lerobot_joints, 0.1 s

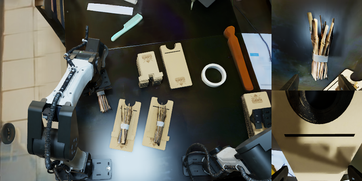R joints -59 86 52 -51 -9 117, 158 -441 71, 19 0 -98, -8 100 -2, 93. L joints -10 97 65 -58 0 -28, 289 177 73, 1 1 -100, 30 -95 0, 57. Camera -17 43 918, 33 -1 -94, -4 -100 0
{"right_j1.pos": -59.1, "right_j2.pos": 85.5, "right_j3.pos": 52.3, "right_j4.pos": -50.9, "right_j5.pos": -9.5, "right_j6.pos": 116.6, "right_grip.pos": 99, "left_j1.pos": -10.5, "left_j2.pos": 97.1, "left_j3.pos": 65.5, "left_j4.pos": -58.2, "left_j5.pos": -0.3, "left_j6.pos": -28.0, "left_grip.pos": 60}

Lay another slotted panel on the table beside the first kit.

{"right_j1.pos": -59.3, "right_j2.pos": 85.6, "right_j3.pos": 51.7, "right_j4.pos": -50.6, "right_j5.pos": -9.7, "right_j6.pos": 116.5, "right_grip.pos": 100, "left_j1.pos": -10.2, "left_j2.pos": 97.6, "left_j3.pos": 66.2, "left_j4.pos": -58.6, "left_j5.pos": 0.2, "left_j6.pos": -28.0, "left_grip.pos": 62}
